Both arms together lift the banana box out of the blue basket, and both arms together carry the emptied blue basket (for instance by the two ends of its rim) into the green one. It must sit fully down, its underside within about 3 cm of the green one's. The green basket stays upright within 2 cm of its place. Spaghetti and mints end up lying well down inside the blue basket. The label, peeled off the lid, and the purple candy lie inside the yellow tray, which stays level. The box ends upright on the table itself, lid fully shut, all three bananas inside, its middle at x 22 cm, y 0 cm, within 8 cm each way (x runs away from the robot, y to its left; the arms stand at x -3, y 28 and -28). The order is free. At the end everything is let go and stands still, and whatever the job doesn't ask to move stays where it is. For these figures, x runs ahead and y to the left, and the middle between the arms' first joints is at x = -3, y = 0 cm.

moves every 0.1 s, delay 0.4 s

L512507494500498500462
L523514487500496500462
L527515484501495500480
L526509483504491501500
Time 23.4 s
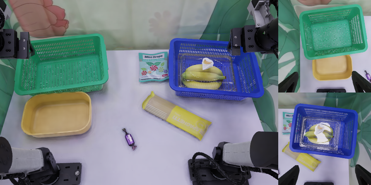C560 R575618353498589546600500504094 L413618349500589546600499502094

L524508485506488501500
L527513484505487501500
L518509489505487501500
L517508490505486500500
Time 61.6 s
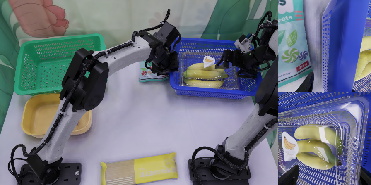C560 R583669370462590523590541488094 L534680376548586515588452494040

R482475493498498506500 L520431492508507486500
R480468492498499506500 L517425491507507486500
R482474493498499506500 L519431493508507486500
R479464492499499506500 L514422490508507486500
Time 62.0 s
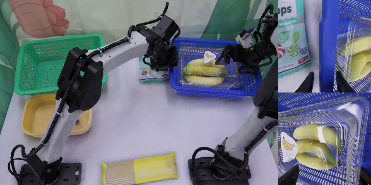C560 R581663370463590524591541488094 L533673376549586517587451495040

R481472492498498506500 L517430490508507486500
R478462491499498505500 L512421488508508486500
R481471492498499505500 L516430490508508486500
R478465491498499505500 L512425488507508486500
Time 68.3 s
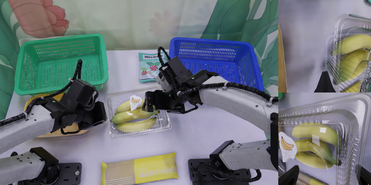C560 R513675332456589511590542513094 L469682327543586527586452515000

R502497510503500502500 L504485506505502494500
R509495506501500501500 L494489502502501497500
R515493502500500500500 L486493497500501500500
R519478503 L483482494
R522464507502500498500 L482471492499502503500
R532451513505501494500 L491453497501503506500
R542444518508502491500 L501438505504504509500
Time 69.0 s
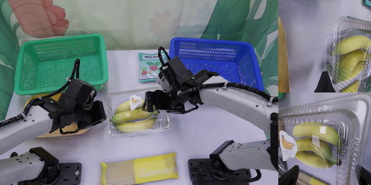C560 R513674332455589510589544513094 L469681328545585529585449516000

R552460516510503487460 L511450510506504513540
R557480513510504483460 L515471511506503518540
R560494512510504480469 L515489512505500521530
R546498512508503483489 L505494512504497517506
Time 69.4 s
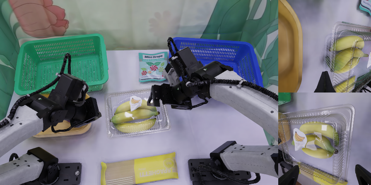C560 R518663333454588511588545512094 L466672328545585529585450516000

R546497516510503483494 L507488518508496515500
R549495519511504482500 L511485521509496516500
R558494522513506480500 L521483524511498518500
R547495518511504483500 L513486520509498514500
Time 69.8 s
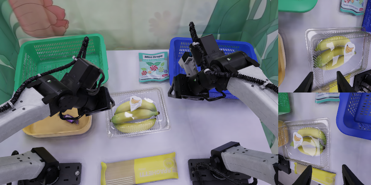C560 R531655336461590520592538510048 L474662330537588529591460507043

R547495517511504483500 L511487521510497513500
R551496517511504483500 L512487522510497514500
R559497520512506482500 L523485525511498516500
R550498518510505484500 L517487521510498514500
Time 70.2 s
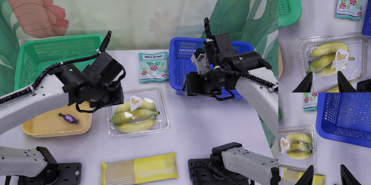C560 R541654339471591529596528508045 L482659335526590534596471504044

R549498520510503485500 L515488521510498513500
R552497522511504486500 L515488522511498513500
R559496523513505485500 L522488526512499513500
R548496520511503487500 L517490521510499511500
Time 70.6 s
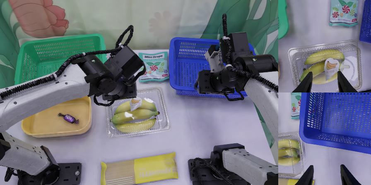C560 R553653342480591537598520504045 L490657341518590539598480502044

R546494521511502488500 L516492521510499510500
R549494522512502490500 L518491522510500509500
R556496523512503491500 L526492525511501508500
R546498520510502492500 L519493521510501508500
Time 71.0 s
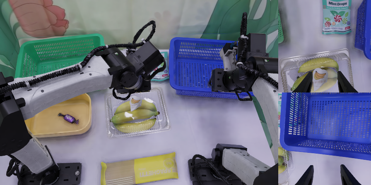C560 R565654346489589543599513499045 L499656347511588546599487500044

R545499522509500493500 L520495521510501506500
R547499522509501494500 L523494523511502505500
R556500523510503494500 L531494527512502503500
R548497520509502494500 L526494523511502503500
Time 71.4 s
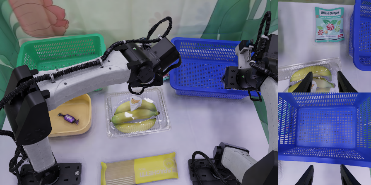C560 R577653349495586551599509494045 L507655353508586551600491499044

R548494521510501493500 L528494524511502502500
R548493521510501493500 L528492524512502501500
R552492521510502493500 L530492525512502500500
R550489520510502493500 L526494522511502500500
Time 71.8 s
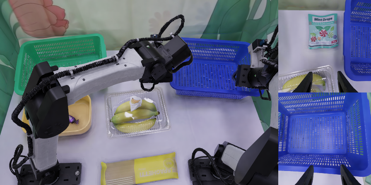C560 R587655353496583556599511491045 L515656359508583555600493497044

R542486518509501492500 L520493518510502501500
R536491516508500492500 L515496516509501501500
R532496513507500492500 L512498514509501501500
R531499511506501492500 L511501513508500502500
